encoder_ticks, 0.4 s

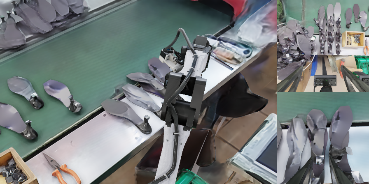R joints -61 148 134 -57 -29 -52, 349 -686 77, 57 -2 -82, -5 -100 -1, 37. L joints 13 77 100 -85 7 11, 273 272 339, 49 -1 -87, 1 -100 2, 92. Camera -192 16 878, 51 -51 -69, -69 -72 1
1358,3729,3569,1404,1720,1451,37,2193,2920,3181,1084,2129,2168,92

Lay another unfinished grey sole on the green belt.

1366,3727,3563,1412,1721,1461,36,2193,2920,3181,1084,2129,2168,92
